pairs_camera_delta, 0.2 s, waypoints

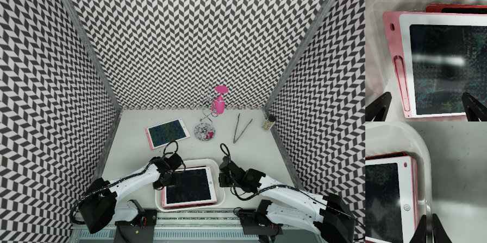R 205 308 823, -24 31 92, 97 8 23, 8. L -73 334 818, 7 63 78, 99 -12 1, 91. Camera 910, -1 -63 -78

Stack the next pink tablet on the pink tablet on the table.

R: position x=+11 y=+6 z=+7 rotation rx=-1.0 ry=+3.2 rz=+0.6 grip=-8 | L: position x=-1 y=+10 z=+10 rotation rx=+0.2 ry=+0.1 rz=-0.1 grip=+1
